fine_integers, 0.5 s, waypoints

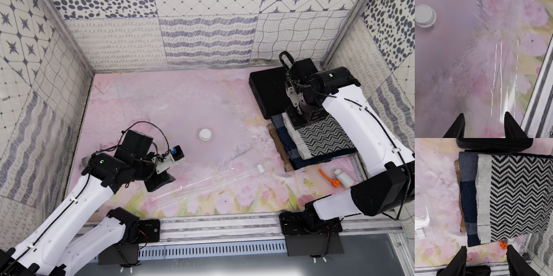R 279 -274 214, 21 -22 -95, 21 -94 26, 43. L 153 159 139, 20 -48 -85, -92 -40 0, 41. Camera -106 44 842, 48 -2 -88, -5 -100 -1
27870,-27360,21414,28645,3402,2633,4301,15348,15889,13929,23115,-15162,6469,4117

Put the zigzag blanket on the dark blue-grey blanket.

27773,-27158,22213,28661,3478,3108,4366,15233,15801,14747,22870,-15259,6566,4160
